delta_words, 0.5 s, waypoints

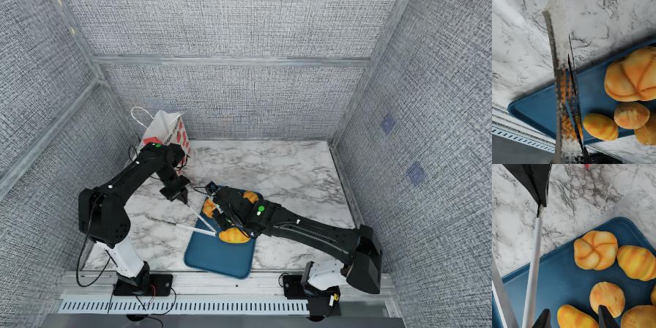R -94 666 327, -54 71 47, 67 2 74, 34. L -240 729 394, 25 94 -23, 68 0 74, 5. Camera 878, 0 78 62, 100 0 0

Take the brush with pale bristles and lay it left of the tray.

R right 20 down 10 near 2 tipright 2 L left 150 down 10 away 20 tipaway 1 cw 14 tipleft 1 close 5
